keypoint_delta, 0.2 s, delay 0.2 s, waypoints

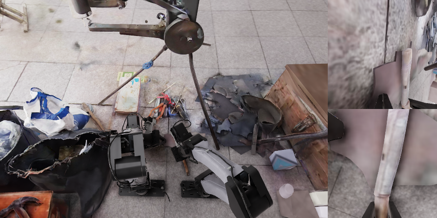R 82 912 310, -10 97 22, 91 0 41, 17. L 2 915 373, 74 63 22, 64 -77 2, 0. Camera 933, 0 86 52, 100 0 0

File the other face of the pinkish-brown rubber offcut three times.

R574494527527503501496501488 L499512488484523490481520488
